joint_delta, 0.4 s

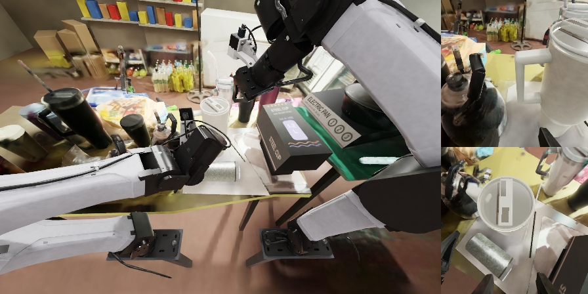R joints 27 85 109 -77 -5 -8, 301 -56 346, 47 36 -81, 60 -80 0, 42. L joints -58 59 39 -23 -60 -38, 262 97 221, 93 16 -33, 16 -99 -2, 39. Camera -80 9 567, 65 -1 -76, -1 -100 1

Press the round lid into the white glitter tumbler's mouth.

R500500500501500500499 L499499502559499498501
